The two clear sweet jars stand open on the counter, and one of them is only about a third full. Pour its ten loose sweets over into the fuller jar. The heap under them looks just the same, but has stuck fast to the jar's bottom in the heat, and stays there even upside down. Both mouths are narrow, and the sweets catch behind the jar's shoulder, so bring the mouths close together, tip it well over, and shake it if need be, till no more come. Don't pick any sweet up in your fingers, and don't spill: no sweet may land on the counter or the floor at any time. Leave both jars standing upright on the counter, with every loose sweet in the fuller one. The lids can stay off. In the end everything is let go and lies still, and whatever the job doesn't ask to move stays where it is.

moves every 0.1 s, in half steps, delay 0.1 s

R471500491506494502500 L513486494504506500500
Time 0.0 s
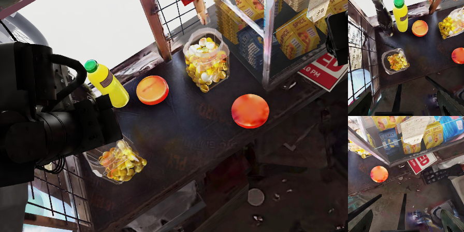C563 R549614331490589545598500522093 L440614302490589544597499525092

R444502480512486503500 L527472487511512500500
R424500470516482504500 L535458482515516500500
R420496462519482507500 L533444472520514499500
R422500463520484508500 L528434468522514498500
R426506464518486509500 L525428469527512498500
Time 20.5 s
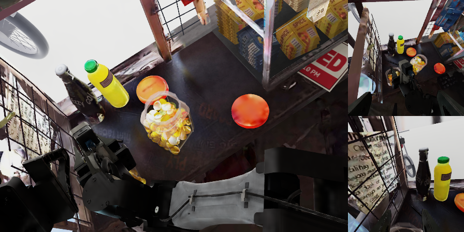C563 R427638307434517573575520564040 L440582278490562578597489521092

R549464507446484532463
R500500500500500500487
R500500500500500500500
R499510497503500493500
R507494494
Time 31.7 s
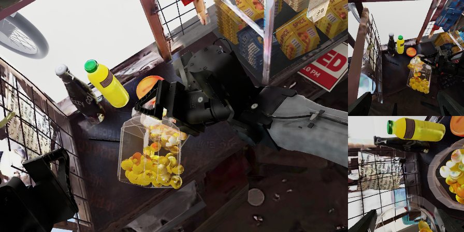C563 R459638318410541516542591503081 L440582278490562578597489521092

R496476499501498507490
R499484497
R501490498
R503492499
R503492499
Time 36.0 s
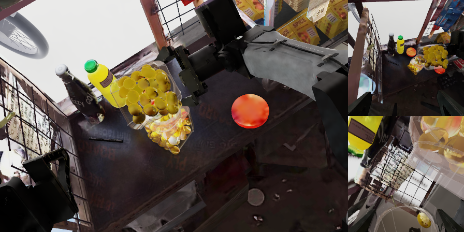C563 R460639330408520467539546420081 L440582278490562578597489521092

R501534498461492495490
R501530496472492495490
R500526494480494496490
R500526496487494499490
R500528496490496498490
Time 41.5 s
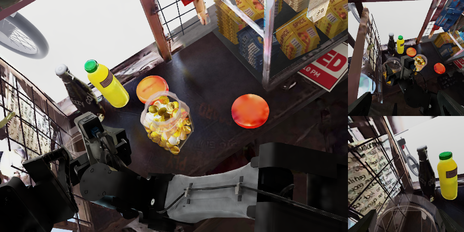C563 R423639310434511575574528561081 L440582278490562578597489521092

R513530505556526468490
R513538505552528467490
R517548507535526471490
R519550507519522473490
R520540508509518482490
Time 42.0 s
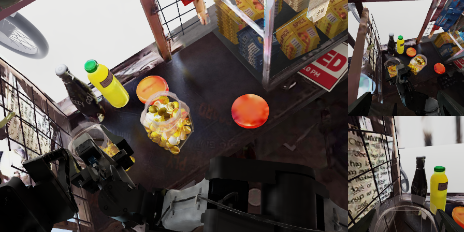C563 R424646311441496581581503559081 L440582278490562578597489521092

R519526507506514491490
R515520506505514493490
R515524506503512493490
R515524506502512494490
R513524505501512496490
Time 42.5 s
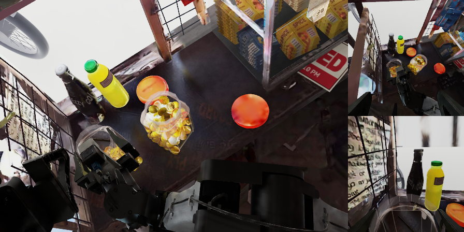C563 R425650311442496582582500558081 L440582278490562578597489521092

R513524505501512496490
R513520505501510496490
R513512505501510496490
R513508505501510496490
R510506506501510496490
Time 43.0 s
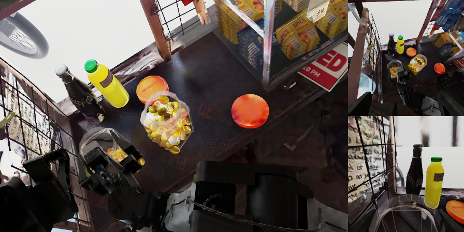C563 R425652311443496582582500557081 L440582278490562578597489521092

R510506506501510496490
R510506506501510496490
R510504506501510496490
R507504503501508496490
R504504501501506496490
R500504500
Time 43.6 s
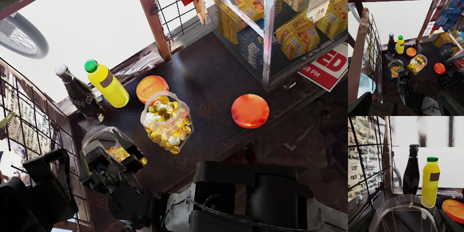C563 R426652312446496584584499554081 L440582278490562578597489521092

R499504497
R497504497
R496504499
R496504499
R496504499
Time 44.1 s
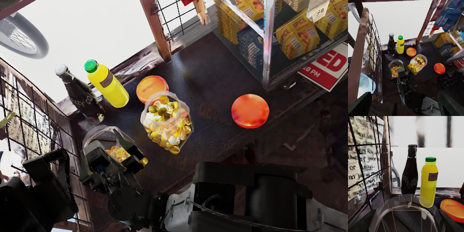C563 R427652312447496585585498553081 L440582278490562578597489521092

R498504499
R498504499
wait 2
R498502499500498500514
R498504499500498500512
R498504499500498500510
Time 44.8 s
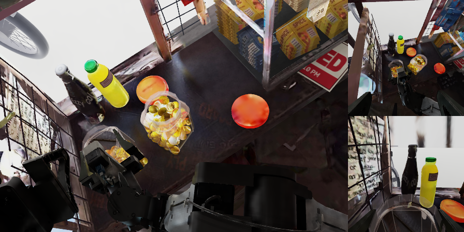C563 R427653312447496585585497553091 L440582278490562578597489521092

R500494500
R500488500
R500486500
R501460498
R504432495
R517396483500500506500
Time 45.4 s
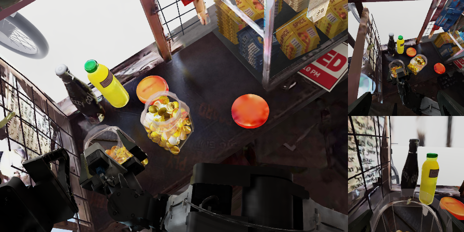C563 R427655312447500585585493553091 L440582278490562578597489521092

R532360474501500513500
R560380474497500512500
R580422482491504505500
R589458492487508499500
R592476507485510500500
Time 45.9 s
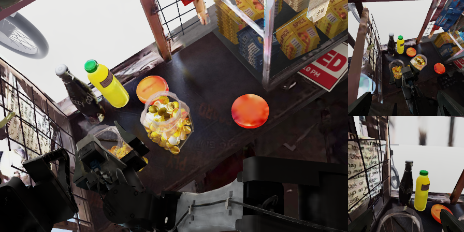C563 R436638308446503584584493554091 L440582278490562578597489521092

R594480518483510504500
R596486530483510506500
R569486527487510510500
R567496533487508510500
R571510533486506503500
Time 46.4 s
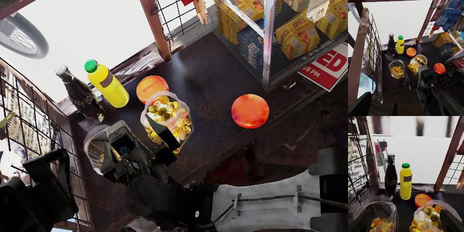C563 R450636311450511586586494550091 L440582278490562578597489521092

R580516536487508501500
R562502529490506509500
R545512518492504510500
R536524512493502506500
R534528511494502504500
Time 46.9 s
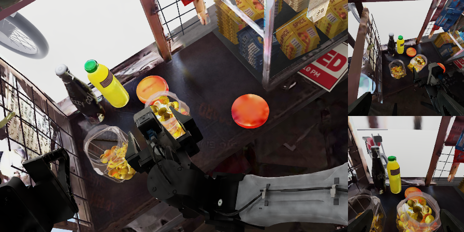C563 R460641315453518587587495548091 L440582278490562578597489521092

R530520512495502507500
R527514513497502507500
R523510511497502507500
R522512509498504506500
R522512509498504506500
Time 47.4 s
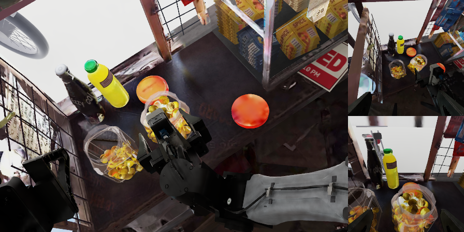C563 R463645316453519586587496549091 L440582278490562578597489521092

R522514509
R522516511
R518514509
R516512509
R514510508
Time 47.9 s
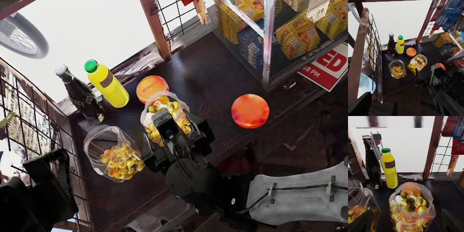C563 R464646317453518586587497548091 L440582278490562578597489521092

R514510508
R514510508
R514510508
R511506504
R506502502
hold
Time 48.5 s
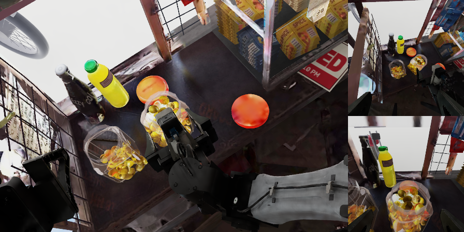C563 R466648318454519587588498547091 L440582278490562578597489521092

hold
hold
R495506524500502500500
R489514545500504500500
R487516538
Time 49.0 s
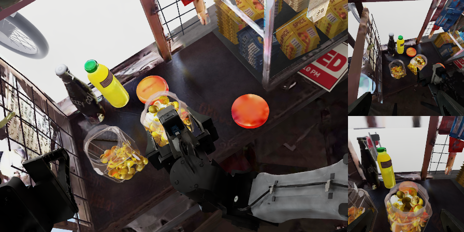C563 R467649321456519588589499545091 L440582278490562578597489521092

R474510533
R466496532503498503500
R469496529
R471500525
R471496523
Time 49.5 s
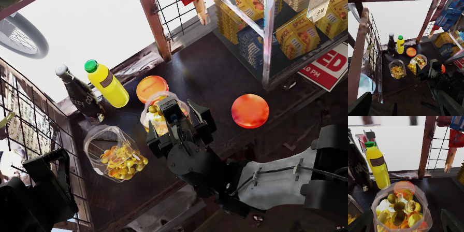C563 R465653327457520588590499544091 L440582278490562578597489521092

R473494524
R480494518
R481494516
R480494518
R478494522
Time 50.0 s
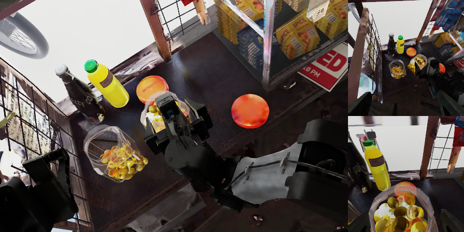C563 R463655330456520588590500545091 L440582278490562578597489521092

R478496522
R481496516
R483498510
R486498507
R488496508
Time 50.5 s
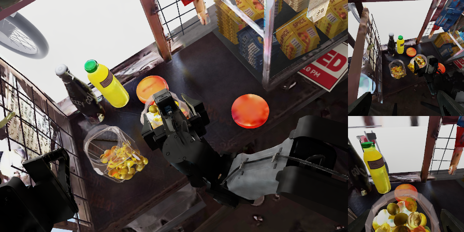C563 R462655331456519588589501545091 L440582278490562578597489521092

R488498508
R488496508
R491498505
R495498502
R496498500
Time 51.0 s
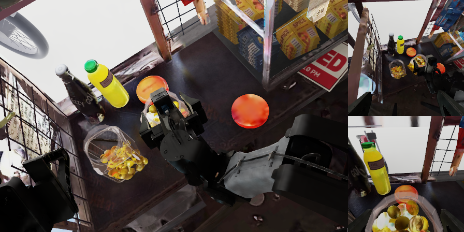C563 R461655332456519588589499545091 L440582278490562578597489521092

hold
hold
hold
hold
R500500500500500500460
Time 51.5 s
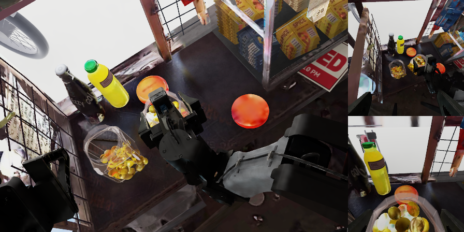C563 R460654332456519588589498545091 L440582278490562578597489521092

R500498500500500500460
R504504500498502499460
R503504499498500499460
R503502499498500499460
R507478505
